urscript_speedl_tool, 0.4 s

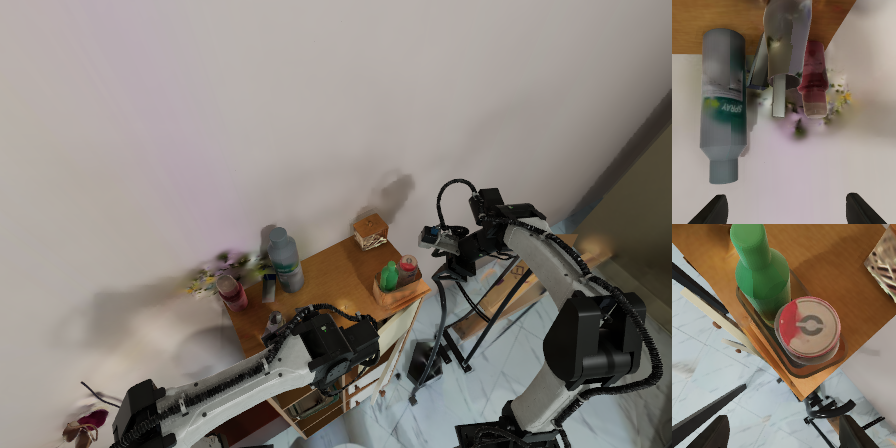R 230 698 429, -54 83 10, 19 0 98, 64. L -126 643 263, -50 57 65, -80 -3 -59, 66. Camera 866, -2 78 63, 100 3 0

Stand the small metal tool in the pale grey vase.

speedl(in_tool([-0.002, -0.003, -0.004, 0.00, -0.01, 0.02]), a=5) # right
rq_move(82) # right
speedl(in_tool([0.000, 0.000, 0.000, 0.00, 0.00, 0.00]), a=5) # left
rq_move(76) # left
